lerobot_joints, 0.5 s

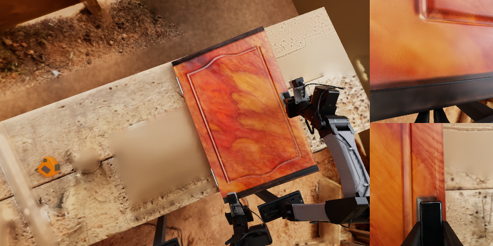R joints -19 111 89 -39 -1 -20, 457 -447 99, 44 -12 -89, -2 -99 12, 27. L joints -85 110 66 -23 -21 -84, 107 -111 19, 41 -32 -85, -1 -94 35, 7. Camera 490 54 917, 2 -7 -100, -33 -94 6
{"right_j1.pos": -18.8, "right_j2.pos": 111.4, "right_j3.pos": 88.6, "right_j4.pos": -39.1, "right_j5.pos": -1.4, "right_j6.pos": -19.5, "right_grip.pos": 30, "left_j1.pos": -84.7, "left_j2.pos": 110.3, "left_j3.pos": 66.3, "left_j4.pos": -22.6, "left_j5.pos": -21.4, "left_j6.pos": -84.4, "left_grip.pos": 7}

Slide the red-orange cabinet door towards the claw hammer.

{"right_j1.pos": -18.9, "right_j2.pos": 110.9, "right_j3.pos": 88.8, "right_j4.pos": -41.6, "right_j5.pos": -2.0, "right_j6.pos": -18.5, "right_grip.pos": 0, "left_j1.pos": -84.2, "left_j2.pos": 110.2, "left_j3.pos": 66.5, "left_j4.pos": -22.2, "left_j5.pos": -26.1, "left_j6.pos": -84.3, "left_grip.pos": 7}
